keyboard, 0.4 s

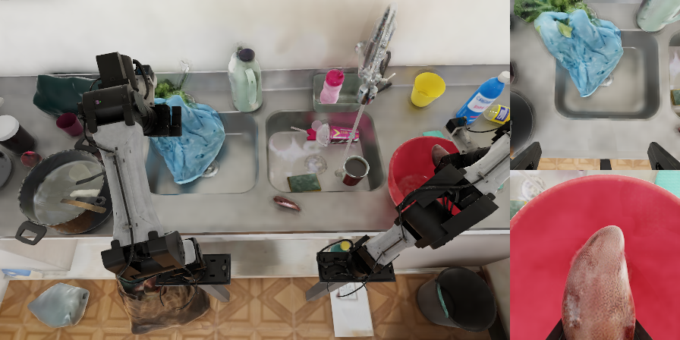R 492 711 370, -9 94 32, 98 2 22, 44. L -240 580 428, -2 87 50, 100 1 2, 95. Camera 1037, -1 89 47, 100 2 0

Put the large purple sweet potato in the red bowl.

R> d12 e2 x5
